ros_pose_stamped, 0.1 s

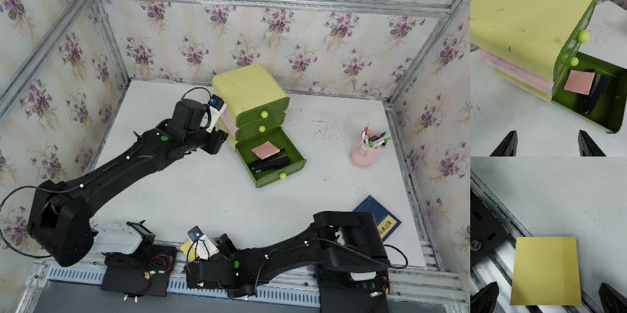R 25 126 38, 49 51 -71, 72 -69 1, 94. L 326 113 220, 69 -41 -59, -51 -86 0, 57. Camera -196 28 875, 56 3 -83, 9 -100 2
right_pose: {position: {x: 0.0252, y: 0.1258, z: 0.0382}, orientation: {x: -0.850, y: -0.365, z: -0.351, w: 0.146}}
right_gripper: {position: 0.0940}
left_pose: {position: {x: 0.3256, y: 0.1135, z: 0.2201}, orientation: {x: 0.861, y: -0.235, z: 0.436, w: 0.118}}
left_gripper: {position: 0.0570}

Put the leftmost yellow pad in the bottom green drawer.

right_pose: {position: {x: 0.0243, y: 0.1298, z: 0.0117}, orientation: {x: -0.850, y: -0.369, z: -0.347, w: 0.146}}
right_gripper: {position: 0.0943}
left_gripper: {position: 0.0575}
